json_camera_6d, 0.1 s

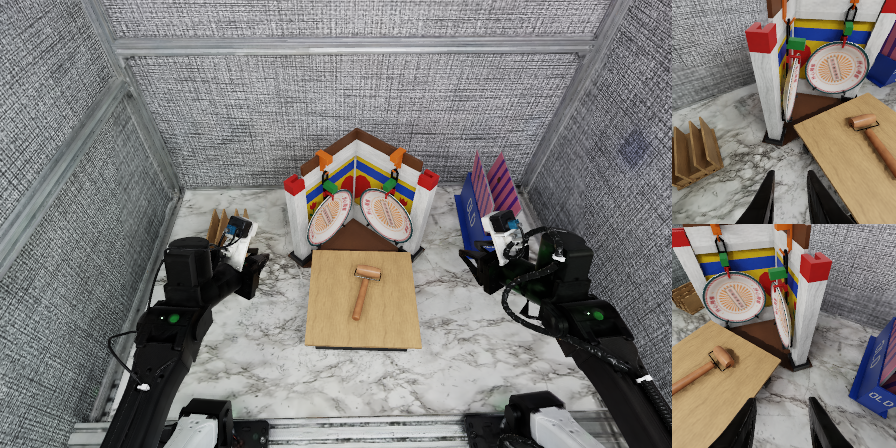R 275 53 740, -47 -35 81, 86 -39 33, 40. L -156 65 743, 43 -33 84, 88 36 -31, 24. Camera 873, 0 -65 -76
{"right": {"position": [0.275, 0.053, 0.740], "rotation": [-0.208, -0.852, -0.481, 0.860, -0.394, 0.326], "gripper": 0.040}, "left": {"position": [-0.156, 0.065, 0.743], "rotation": [0.202, -0.872, -0.447, 0.878, 0.363, -0.311], "gripper": 0.024}}

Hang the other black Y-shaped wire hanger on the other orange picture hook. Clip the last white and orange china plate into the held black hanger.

{"right": {"position": [0.275, 0.059, 0.746], "rotation": [-0.216, -0.861, -0.460, 0.857, -0.393, 0.333], "gripper": 0.040}, "left": {"position": [-0.156, 0.065, 0.743], "rotation": [0.202, -0.872, -0.447, 0.878, 0.363, -0.313], "gripper": 0.024}}
